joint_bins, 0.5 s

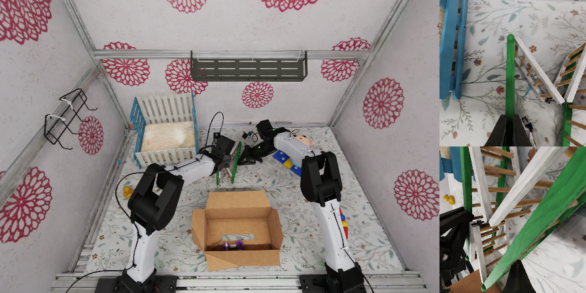R joints 17 144 120 -52 -45 9, 467 -31 55, -5 73 -68, 24 -65 -72, 0. L joints -32 122 86 -18 -22 -27, 478 70 71, 67 2 -75, 2 -100 -1, 9. Camera -57 52 803, 64 1 -77, -1 -100 -1

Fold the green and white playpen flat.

137 130 132 143 134 151 0 141 131 130 141 163 174 0
